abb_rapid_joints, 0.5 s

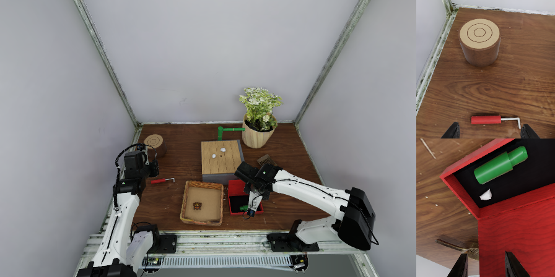R joints 50 80 60 -67 17 -107, 190 -158 125, 24 -16 -96, 41 91 -5, 40. L joints 7 52 43 -31 0 -1, 297 339 203, 76 8 -64, 11 -99 0, 60. Camera -121 62 873, 65 0 -76, -1 -100 -1
T_ROB_R: MoveAbsJ [49.8,80.1,59.9,-67.3,16.7,-106.6], vmax, fine, tool0;
T_ROB_R: g_MoveTo 39.6;
T_ROB_L: MoveAbsJ [6.6,52.4,43.2,-30.8,0.0,-0.7], vmax, fine, tool0;
T_ROB_L: g_MoveTo 60.4;

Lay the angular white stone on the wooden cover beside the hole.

T_ROB_R: MoveAbsJ [49.8,82.9,46.4,-49.7,17.0,-108.8], vmax, fine, tool0;
T_ROB_R: g_MoveTo 40.3;
T_ROB_L: g_MoveTo 61.4;
